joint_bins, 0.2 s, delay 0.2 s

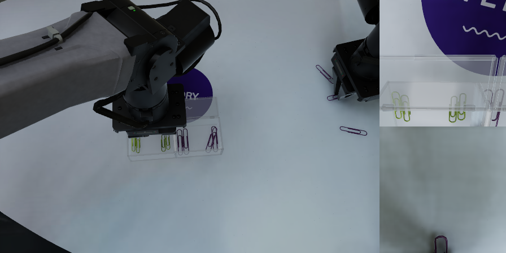R joints 5 107 69 -52 0 82, 322 -278 15, -2 1 -100, -98 -21 2, 9. L joints -45 109 80 -61 0 -47, 252 65 52, 1 1 -100, 4 -100 -1, 24. Camera 55 18 567, 36 -2 -93, -4 -100 0

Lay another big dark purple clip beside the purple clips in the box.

138 123 137 114 128 128 12 129 128 135 121 128 127 63
